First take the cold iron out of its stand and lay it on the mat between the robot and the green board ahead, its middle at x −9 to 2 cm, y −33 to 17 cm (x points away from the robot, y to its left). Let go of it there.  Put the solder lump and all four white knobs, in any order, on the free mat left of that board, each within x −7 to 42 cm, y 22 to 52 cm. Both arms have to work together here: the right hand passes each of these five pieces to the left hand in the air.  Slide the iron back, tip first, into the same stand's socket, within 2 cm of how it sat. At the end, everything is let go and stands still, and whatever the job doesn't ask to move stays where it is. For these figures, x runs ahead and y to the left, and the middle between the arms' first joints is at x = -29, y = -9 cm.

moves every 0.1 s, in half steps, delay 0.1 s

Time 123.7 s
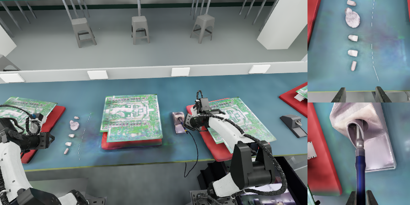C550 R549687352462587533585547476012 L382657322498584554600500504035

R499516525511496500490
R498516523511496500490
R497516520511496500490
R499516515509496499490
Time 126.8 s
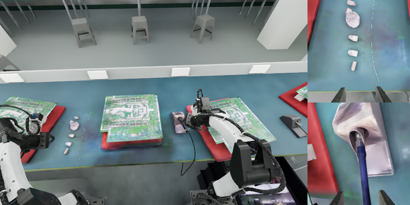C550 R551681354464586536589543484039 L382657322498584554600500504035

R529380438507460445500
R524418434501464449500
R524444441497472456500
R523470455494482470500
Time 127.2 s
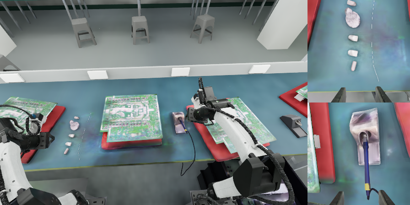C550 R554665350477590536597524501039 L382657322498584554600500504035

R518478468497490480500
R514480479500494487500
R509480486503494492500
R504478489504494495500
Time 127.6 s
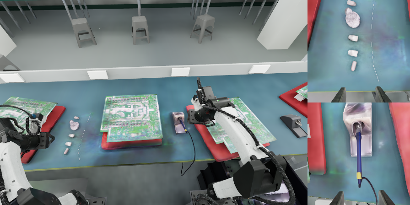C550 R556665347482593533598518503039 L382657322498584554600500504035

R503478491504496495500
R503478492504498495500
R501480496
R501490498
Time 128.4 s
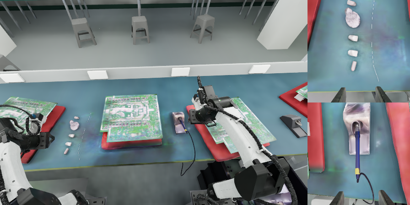C550 R556662346484593534599515505039 L382657322498584554600500504035

hold
hold
hold
hold
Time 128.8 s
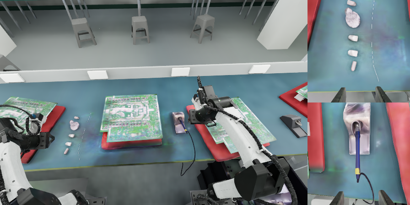C550 R556662346484593534599515505039 L382657322498584554600500504035

hold
hold
hold
hold
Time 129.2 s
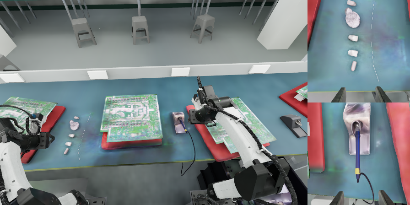C550 R556662346484593534599515505039 L382657322498584554600500504035

hold
hold
hold
hold
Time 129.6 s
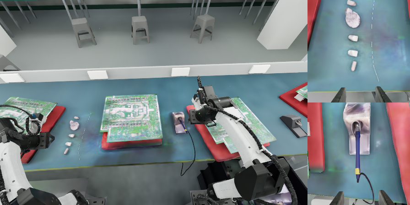C550 R556662346484593534599515505039 L382657322498584554600500504035

done
